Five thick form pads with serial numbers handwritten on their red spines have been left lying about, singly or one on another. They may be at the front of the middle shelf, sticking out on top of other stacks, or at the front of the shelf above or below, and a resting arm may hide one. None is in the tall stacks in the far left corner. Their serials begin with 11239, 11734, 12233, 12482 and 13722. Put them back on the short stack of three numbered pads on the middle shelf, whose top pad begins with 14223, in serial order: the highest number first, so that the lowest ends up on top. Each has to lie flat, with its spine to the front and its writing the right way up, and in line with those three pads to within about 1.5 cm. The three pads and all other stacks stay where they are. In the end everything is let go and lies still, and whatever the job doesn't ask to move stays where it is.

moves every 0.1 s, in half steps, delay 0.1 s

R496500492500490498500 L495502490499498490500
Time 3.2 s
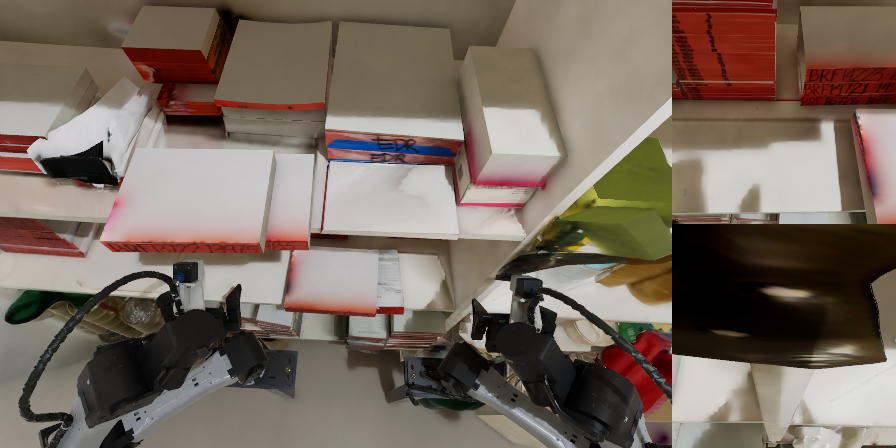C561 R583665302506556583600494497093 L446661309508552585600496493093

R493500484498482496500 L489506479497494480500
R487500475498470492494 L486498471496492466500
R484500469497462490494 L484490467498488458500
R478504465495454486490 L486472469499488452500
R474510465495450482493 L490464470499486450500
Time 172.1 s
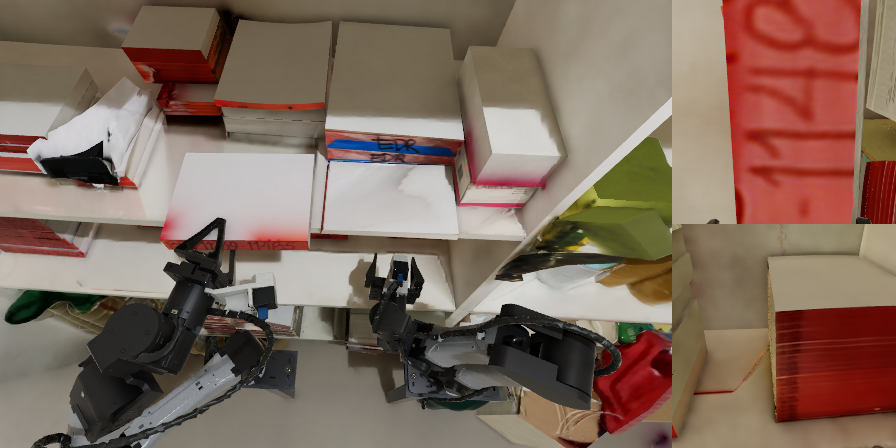C561 R539686335513509599599498487082 L463618316528501596499600500059

hold
hold
hold
hold
hold
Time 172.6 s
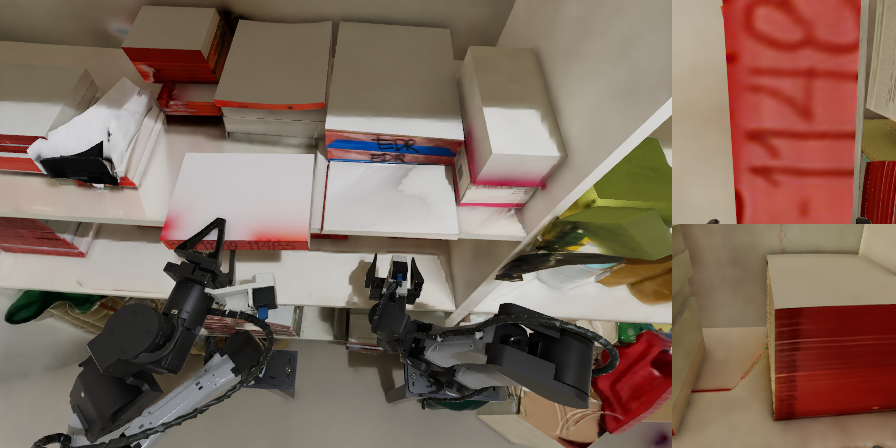C561 R539686335513510599599497487082 L463618316528501596499600500059

L500500500500500500460
L500500500500500500460
L500500500500500500461
L500498500500500498468
L498498500500500498468
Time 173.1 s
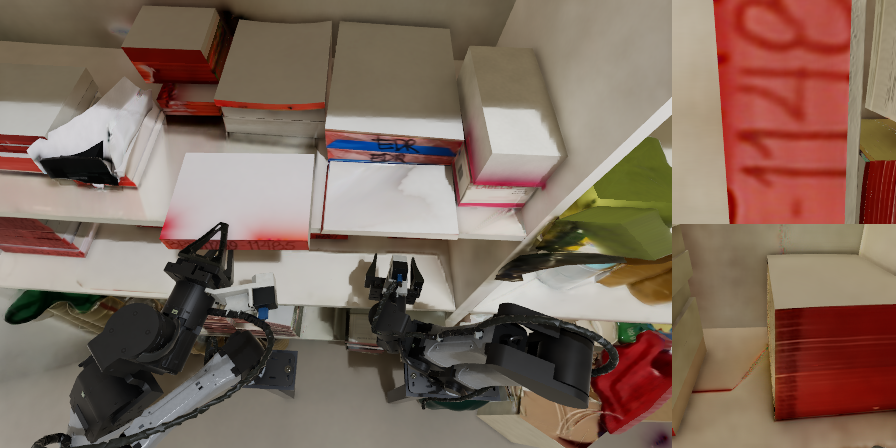C561 R539686335513509599599498487082 L463618316528501596499600499033

L500498500500500498468
L498478494504498496490
L497456488508500494490
L497430478512500491490
L496404472517502489490
L494396468521504489490
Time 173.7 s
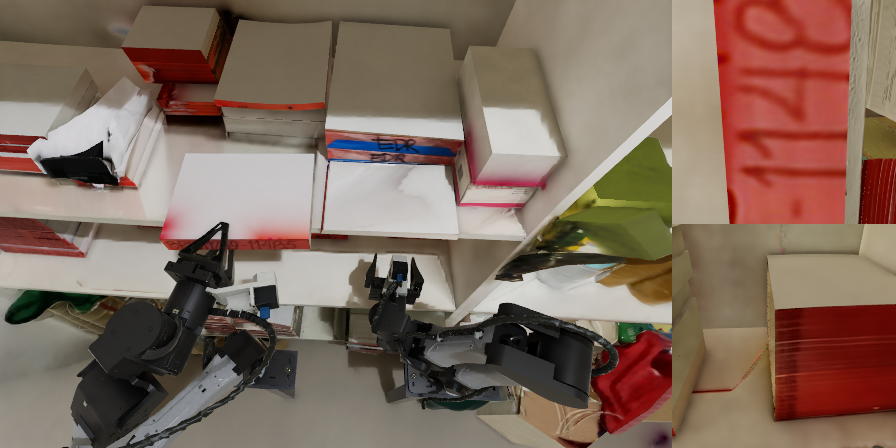C561 R539686335513509599599498487082 L464617316527504596499600497033

L494392464529504486490
L492398464531504484490
L490402466533504484490
L492404468535506484490
L491404472535506484490
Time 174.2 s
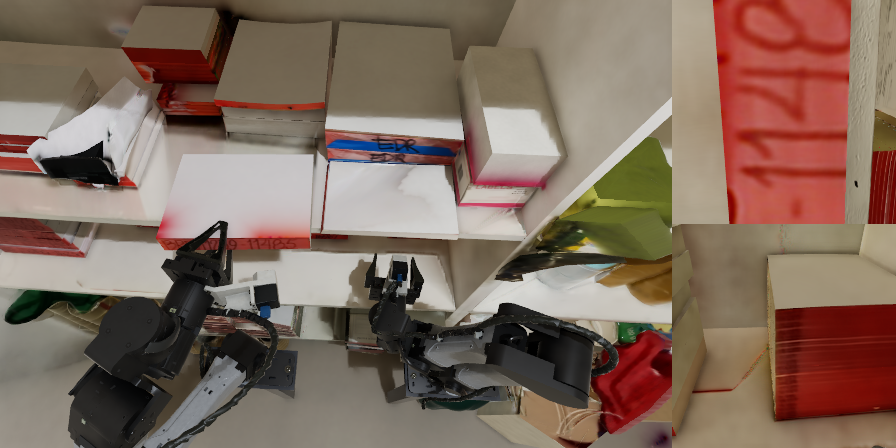C561 R539686335513509599599498487082 L464615315525508596497600492033

L491404472535504484490
L491404472535504484490
L491406476535504482490
L493410480535502480490
L493412486535500478490
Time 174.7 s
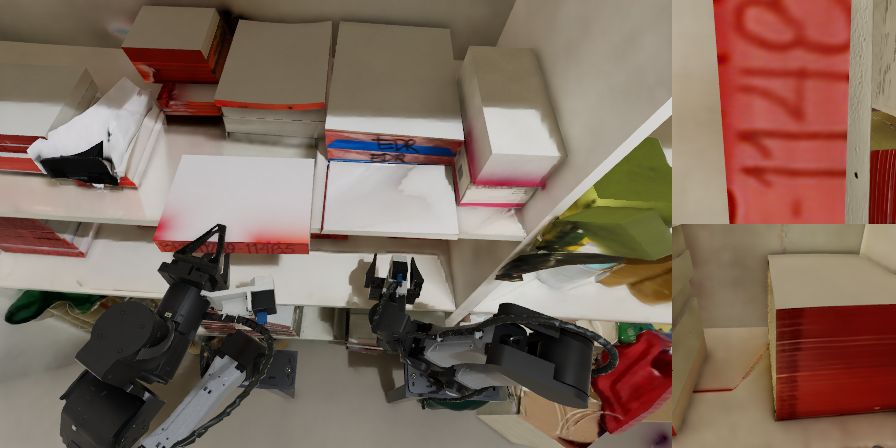C561 R539686335513509599599498487082 L464614313528508596494600493033

L491414488533498478490
L491418490533498478490
L492420492531498480490
L492426494529498480490
L494434496527498483490
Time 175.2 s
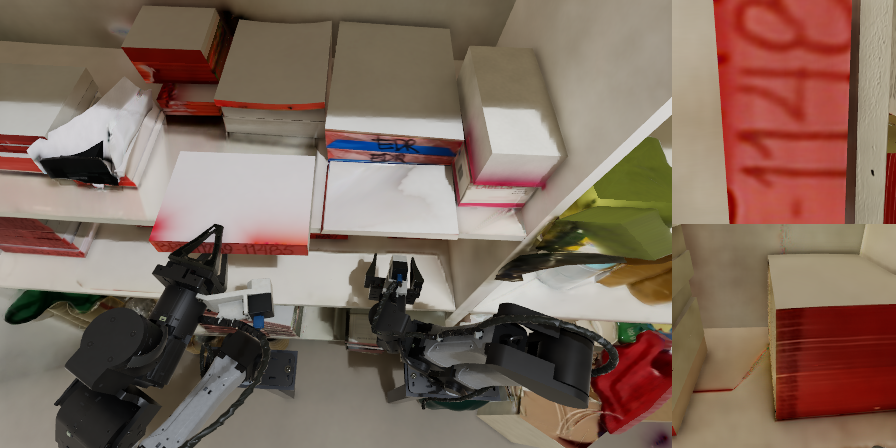C561 R539686335513509599599498487082 L463611312529503596497600497033

L496444498523498485490
L498452500519498487490
L500458502515500489490
L500462502515500489490
L502462502515500489490
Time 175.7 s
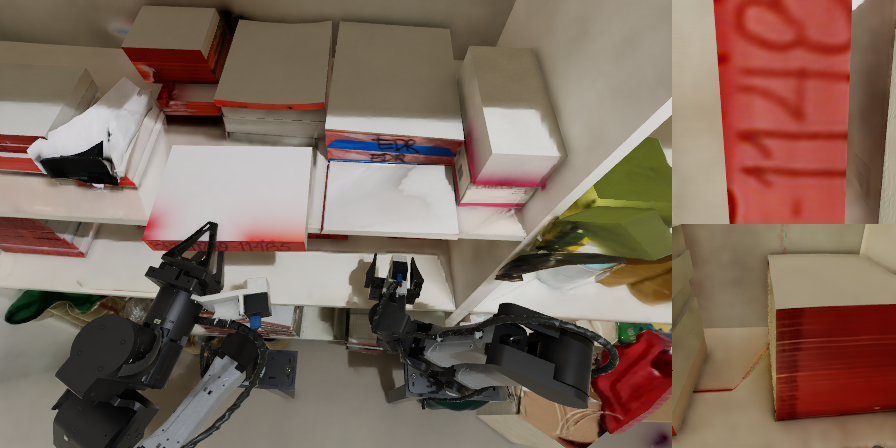C561 R539686335513509599599498487082 L463608311528499596499600501033

L502462502515500489490
L502462502516502491490
L502462502516500491490
L502462502516500491490
L502462502516500491490
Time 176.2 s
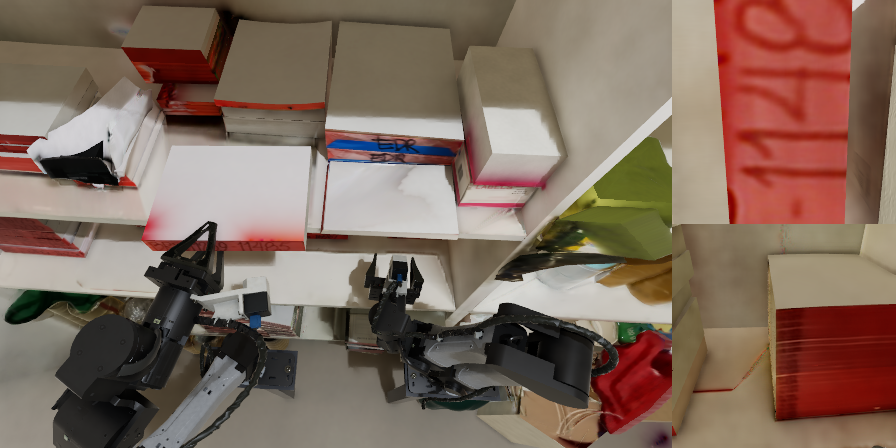C561 R539686335513509599599498487082 L462608311527499596500600501033

L502462502516502491490
L502462502516502491490
L497460482516502491490
L492456462516504491490
L486458433516504491490
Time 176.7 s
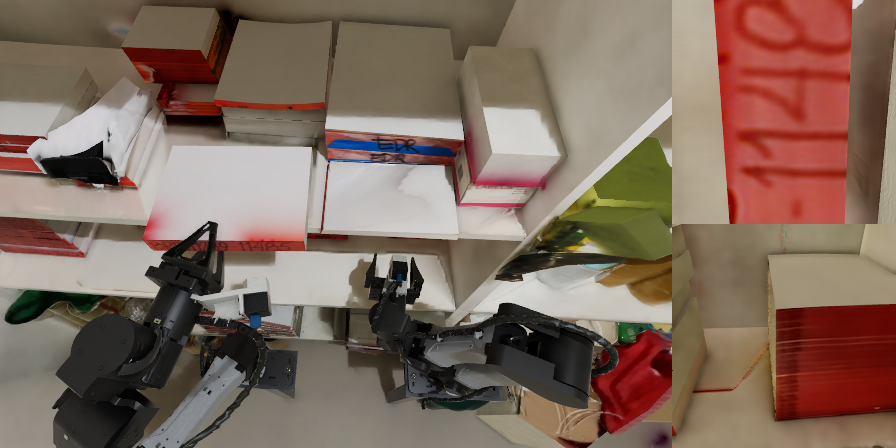C561 R539686335513509599599498487082 L463608311527499596500600501033

L481460405516506491490
L483460409516508491490
L489468404516510493490
L497482408510510497490
L499494412506508500490
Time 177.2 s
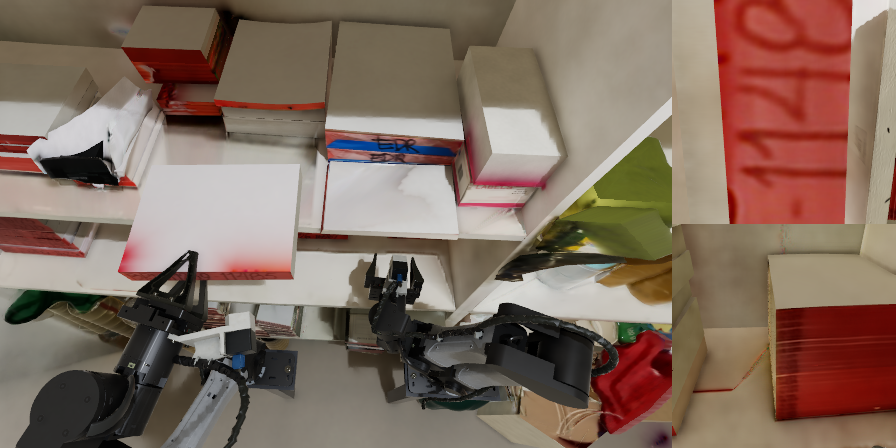C561 R539686335513509599599498487082 L459606296528495596502600504033

L501510410502506500490
L505522410502508498490
L508528417500508498490
L513548441492508500490
L518564467484508501490
